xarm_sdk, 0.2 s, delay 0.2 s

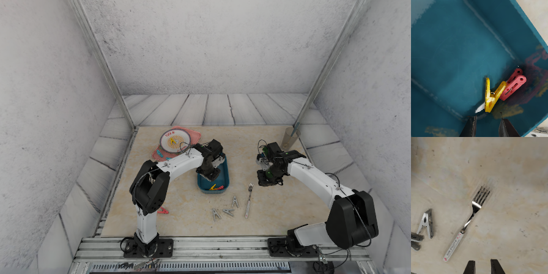R 245 -204 120, 11 18 -98, 19 -97 -16, 16. L 291 32 95, 8 -22 -97, -66 -74 11, 20. Camera -139 59 879, 67 0 -74, 0 -100 -1
right.set_servo_cartesian([244.8, -204.0, 119.5, -170.8, -7.8, 9.8])
right.set_gripper_position(141)
left.set_servo_cartesian([290.9, 31.9, 95.1, 173.6, -11.7, -40.7])
left.set_gripper_position(176)

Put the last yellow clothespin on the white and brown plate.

right.set_servo_cartesian([244.6, -203.9, 119.5, -170.8, -7.8, 9.8])
right.set_gripper_position(135)
left.set_servo_cartesian([287.9, 28.3, 74.5, 173.3, -11.0, -40.7])
left.set_gripper_position(180)
